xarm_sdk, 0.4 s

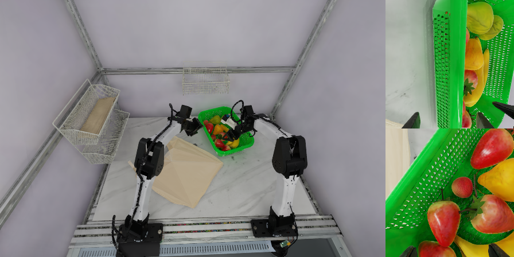R 468 -151 120, 25 55 -80, 79 -60 -16, 66. L 517 11 128, 38 -59 -71, 21 -69 69, 51. Camera -123 75 860, 66 -2 -75, -3 -100 0
right.set_servo_cartesian([468.5, -150.6, 119.8, -168.6, -35.5, 46.1])
right.set_gripper_position(608)
left.set_servo_cartesian([516.8, 10.6, 128.5, 136.0, -8.0, 24.6])
left.set_gripper_position(471)

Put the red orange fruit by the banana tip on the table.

right.set_servo_cartesian([468.2, -151.6, 117.8, -168.6, -35.3, 46.0])
right.set_gripper_position(602)
left.set_servo_cartesian([515.4, 6.5, 130.4, 135.8, -7.3, 24.3])
left.set_gripper_position(465)
